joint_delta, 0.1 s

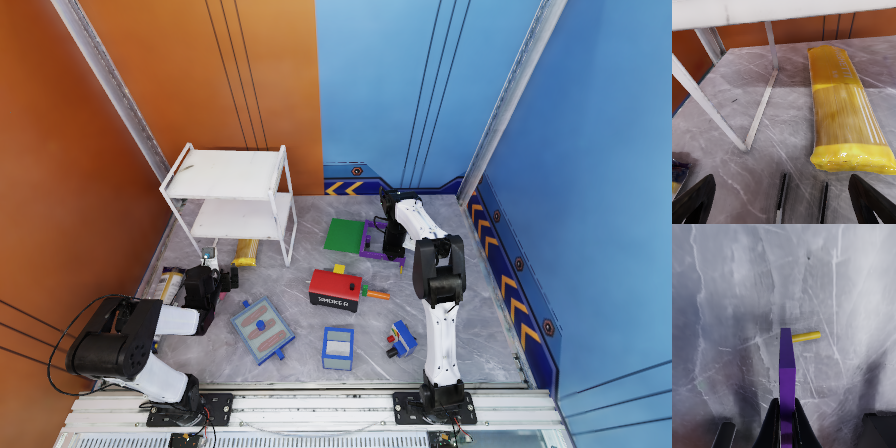R joints 9 129 111 -75 0 110, 420 -245 65, -5 -2 -100, -98 21 4, 8. L joints -4 92 20 46 -13 2, 380 316 72, 90 17 -41, 12 -98 -14, 97. Camera -125 -63 879, 64 0 -76, -1 -100 -1

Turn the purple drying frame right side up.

R501489517498498501492
